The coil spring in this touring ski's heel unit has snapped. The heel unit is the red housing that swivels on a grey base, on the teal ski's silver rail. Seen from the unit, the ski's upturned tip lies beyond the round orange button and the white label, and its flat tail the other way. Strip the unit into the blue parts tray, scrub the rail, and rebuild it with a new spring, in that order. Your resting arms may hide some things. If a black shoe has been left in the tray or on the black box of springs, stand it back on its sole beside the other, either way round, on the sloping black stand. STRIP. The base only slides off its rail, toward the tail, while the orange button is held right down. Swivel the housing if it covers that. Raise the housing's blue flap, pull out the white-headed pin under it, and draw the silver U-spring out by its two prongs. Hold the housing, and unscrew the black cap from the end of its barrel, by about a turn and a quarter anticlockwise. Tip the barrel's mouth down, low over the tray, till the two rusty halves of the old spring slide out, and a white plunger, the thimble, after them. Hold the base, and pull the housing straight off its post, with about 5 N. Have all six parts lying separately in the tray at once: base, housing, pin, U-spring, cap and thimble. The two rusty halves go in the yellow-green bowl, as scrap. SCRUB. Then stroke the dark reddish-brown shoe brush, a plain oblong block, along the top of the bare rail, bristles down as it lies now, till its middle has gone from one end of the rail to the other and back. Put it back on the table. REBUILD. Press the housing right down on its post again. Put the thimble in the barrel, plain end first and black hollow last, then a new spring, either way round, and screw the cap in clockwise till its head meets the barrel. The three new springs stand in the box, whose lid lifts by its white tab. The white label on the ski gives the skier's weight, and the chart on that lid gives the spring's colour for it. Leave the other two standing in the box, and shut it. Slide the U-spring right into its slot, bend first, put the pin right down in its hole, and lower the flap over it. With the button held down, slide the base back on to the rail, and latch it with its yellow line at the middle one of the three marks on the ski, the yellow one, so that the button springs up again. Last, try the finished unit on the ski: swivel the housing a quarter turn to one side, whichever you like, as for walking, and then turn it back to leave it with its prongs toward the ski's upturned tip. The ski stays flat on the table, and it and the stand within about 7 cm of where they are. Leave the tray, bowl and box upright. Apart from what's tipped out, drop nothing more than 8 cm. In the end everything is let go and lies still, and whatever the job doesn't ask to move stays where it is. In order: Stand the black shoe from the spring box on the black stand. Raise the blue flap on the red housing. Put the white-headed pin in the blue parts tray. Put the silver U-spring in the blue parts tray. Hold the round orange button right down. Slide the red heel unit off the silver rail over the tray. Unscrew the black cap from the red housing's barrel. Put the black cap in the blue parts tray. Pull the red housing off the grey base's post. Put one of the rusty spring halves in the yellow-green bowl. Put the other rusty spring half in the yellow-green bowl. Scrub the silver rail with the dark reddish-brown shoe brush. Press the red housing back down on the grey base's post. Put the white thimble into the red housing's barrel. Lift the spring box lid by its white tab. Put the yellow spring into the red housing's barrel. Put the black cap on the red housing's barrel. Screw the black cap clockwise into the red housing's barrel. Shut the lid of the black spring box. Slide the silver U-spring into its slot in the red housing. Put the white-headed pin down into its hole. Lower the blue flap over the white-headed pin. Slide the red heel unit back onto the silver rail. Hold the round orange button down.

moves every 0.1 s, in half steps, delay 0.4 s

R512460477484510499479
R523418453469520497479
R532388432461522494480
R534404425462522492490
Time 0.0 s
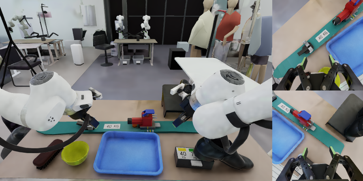C528 R554619391480586547577484562082e604507270 L447623392518588544584510447081e400508274

R540438423462524492500
R543438418463526491500
R545466403464524489500
R549496398465524487500
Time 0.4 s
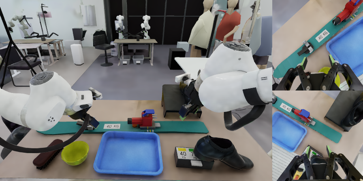C528 R559603381487595530585495553061e609509256 L447623392518588544584510447081e400508274

R528514442481514493500
R507502485
R498498503
hold
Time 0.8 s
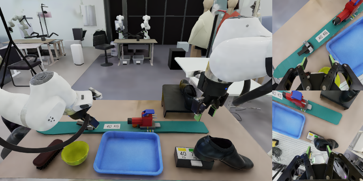C528 R569594362498600505593500537061e610511248 L447623392518588544584510447081e400508274

hold
R512508503503536507484
R523514508503570514484
R532520509502580516485
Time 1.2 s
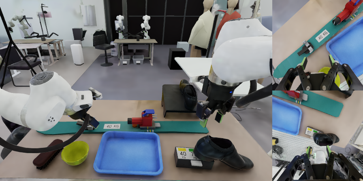C528 R571595358500600500594500533061e610512245 L447623392518588544584510447081e400508274

R526520507499580516495
R523518508496580517500
R526518507496580517500
R526518507494578517500
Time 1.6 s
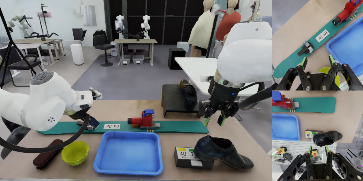C528 R574597359494600501600506500047e608513243 L447623392518588544584510447081e400508274

R526520507491578518500
R528520508487578520500
R528518508487578520500
R525518509484576521500
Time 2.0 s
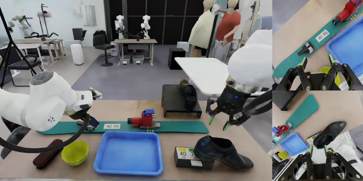C528 R580600361483598505580517443045e604514240 L447623392518588544584510447081e400508274

R525518509482576521500
R515510507490542512500
R505504503498510503500
R496498500
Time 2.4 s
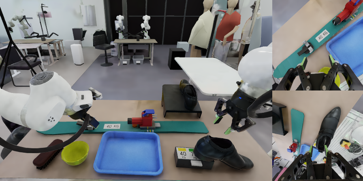C528 R586604363472596509531518407045e600514240 L447623392518588544584510447081e400508274

hold
hold
hold
hold
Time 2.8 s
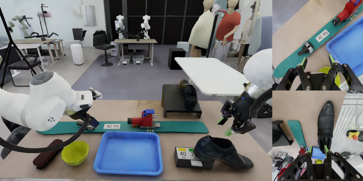C528 R589606363468594510504513401045e598514241 L447623392518588544584510447081e400508274

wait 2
R489530502
R478558505
R472580510502502501500
R475574513
R479558510
R481546507
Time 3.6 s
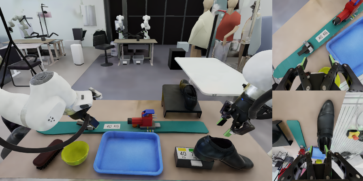C528 R587609363467594510504512401045e598513242 L447623392518588544584510447081e400508274

R490524505
R498510503
R500500504502500501460
R501500503502500501460
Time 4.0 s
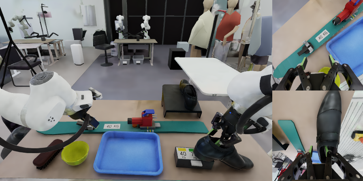C528 R582623364467594511503513401045e600510250 L447623392518588544584510447081e400508274

R501502503502500501460
R502502501500500500467
R500500500500500500476
R499500502500500500485
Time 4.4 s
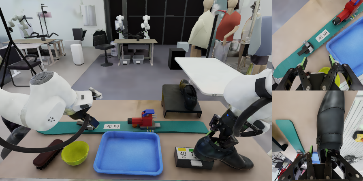C528 R581625365467594511503513401038e600510252 L447623392518588544584510447081e400508274

R500500500500500500492
R500500500500500500492
R499464502500500500492
R499430502
